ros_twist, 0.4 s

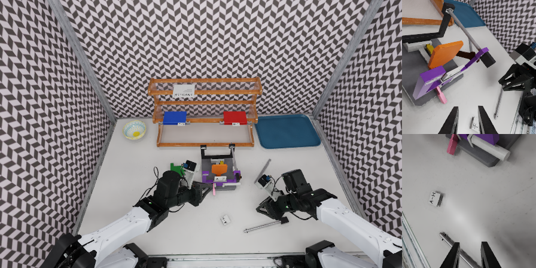R 187 -151 67, 17 60 -78, 64 -67 -37, 27. L 242 56 141, 45 -78 -43, -58 -62 52, 25. Camera -104 64 875, 64 1 -77, -1 -100 -2

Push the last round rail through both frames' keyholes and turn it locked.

right_twist: {linear: {x: -0.043, y: -0.010, z: -0.024}, angular: {x: -0.48, y: -0.18, z: 0.50}}
right_gripper: {position: 0.026}
left_twist: {linear: {x: 0.000, y: 0.000, z: 0.000}, angular: {x: 0.00, y: 0.00, z: 0.00}}
left_gripper: {position: 0.024}
